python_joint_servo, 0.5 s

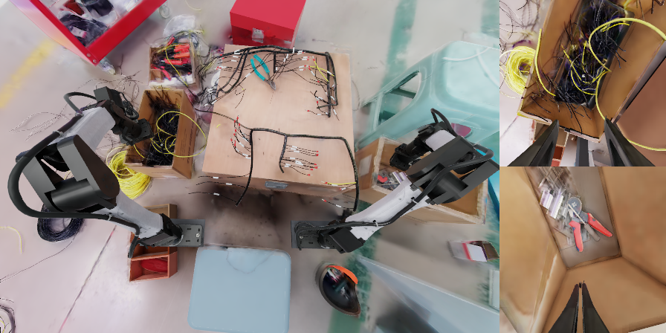R joints -46 139 97 -45 11 82, 298 -624 231, -8 -17 -98, -79 62 -5, 2. L joints 22 110 75 -44 0 0, 364 419 330, 18 8 -98, 37 -93 0, 54. Camera 54 -1 1011, 28 0 -96, 1 -100 0
right.servo_j([-0.804, 2.425, 1.701, -0.782, 0.191, 1.430])
right.gripper.move(0.002)
left.servo_j([0.385, 1.923, 1.308, -0.765, 0.004, 0.006])
left.gripper.move(0.054)

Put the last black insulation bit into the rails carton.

right.servo_j([-0.825, 2.476, 1.681, -0.776, 0.216, 1.413])
right.gripper.move(0.000)
left.gripper.move(0.055)
